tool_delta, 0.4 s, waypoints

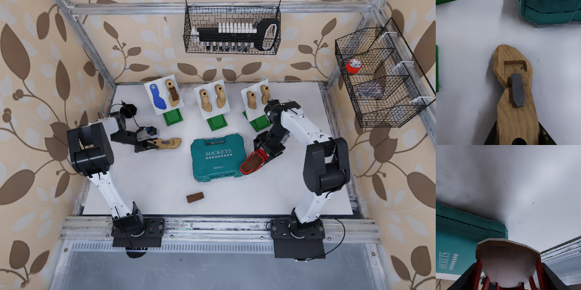R 159 836 388, -28 93 -23, 62 -1 -79, 61. L -304 908 488, 71 69 13, 13 5 -99, 34. Camera 947, -2 88 47, 100 2 0

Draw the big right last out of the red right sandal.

R500500500500500500459 L499509502497500496466
